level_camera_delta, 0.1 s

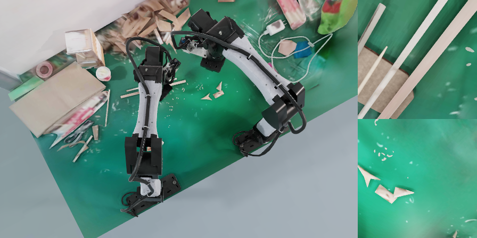R 108 1034 294, 0 100 -1, 35 0 94, 40. L -82 1157 228, 2 100 4, 76 1 -65, 3. Camera 1225, 0 99 10, 100 0 0

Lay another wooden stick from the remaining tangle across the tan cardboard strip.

R500500500500500500501 L507511533496531501497
